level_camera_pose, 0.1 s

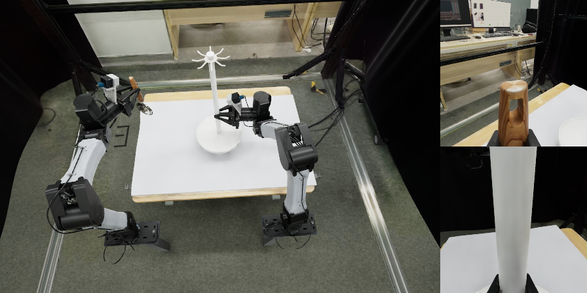R -28 802 570, -100 4 4, 5 6 100, 19. L -322 661 584, 56 5 82, 83 -2 -56, 23. Camera 997, -2 88 47, 100 2 0
R493700393400504504505506600019 L419665396556505582583498444023

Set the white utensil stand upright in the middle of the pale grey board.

R494702392400499503503495600000 L419665396556505582583498444000
